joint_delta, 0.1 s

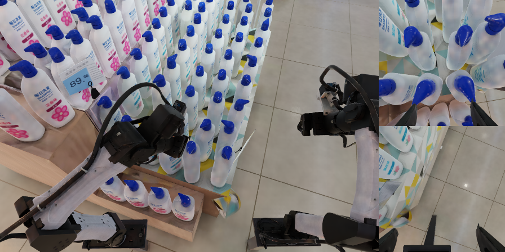R joints -13 76 98 -85 -5 -12, 267 -353 303, 46 -1 -89, 1 -100 2, 92. L joints -50 78 91 -68 -13 -17, 239 83 295, 54 -29 -79, -48 -88 -1, 61. Camera -104 33 895, 54 1 -84, -1 -100 -2

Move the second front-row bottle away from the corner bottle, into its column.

L514471498483496497501
